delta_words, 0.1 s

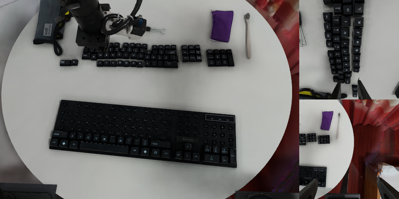R 349 240 243, -1 89 46, 100 3 -4, 92. L -124 456 363, 6 99 12, -4 12 -99, 24. Camera 535, -2 91 42, 100 2 0

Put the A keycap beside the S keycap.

R right 0 tipaway 0 L left 24 up 16 away 1 tipaway 2 close 1
